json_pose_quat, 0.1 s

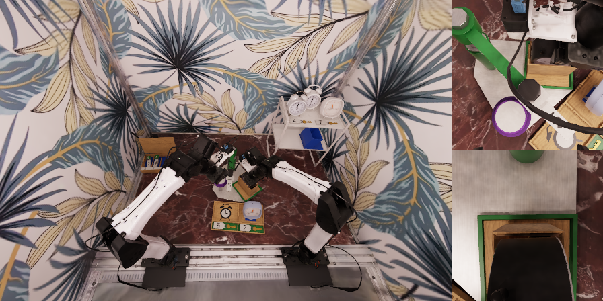R 330 -76 119, 29 18 -94, 56 -83 1, 42. L 279 70 284, 38 -47 -79, -78 -63 0, 61. Camera -94 68 887, 62 -3 -79, -1 -100 3
{"right": {"position": [0.330, -0.076, 0.119], "rotation": [0.043, -0.942, -0.289, -0.166], "gripper": 0.042}, "left": {"position": [0.279, 0.070, 0.284], "rotation": [0.138, 0.855, -0.407, 0.291], "gripper": 0.061}}

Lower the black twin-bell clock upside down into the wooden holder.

{"right": {"position": [0.330, -0.078, 0.112], "rotation": [0.044, -0.943, -0.286, -0.164], "gripper": 0.028}, "left": {"gripper": 0.060}}
